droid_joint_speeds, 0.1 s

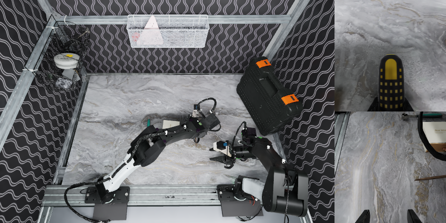R joints -10 70 28 -52 -58 -94, 161 -189 88, 10 84 -53, 99 -13 -1, 42. L joints -60 139 112 -39 -31 -53, 352 -127 40, 62 -3 -78, -2 -100 3, 25. Camera -109 36 947, 51 -1 -86, -2 -100 0

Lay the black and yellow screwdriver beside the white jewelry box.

[0.00, 0.00, 0.00, 0.00, 0.00, 0.00, 0.54, 0.00, 0.00, -0.01, 0.01, 0.00, 0.00, 1.00]
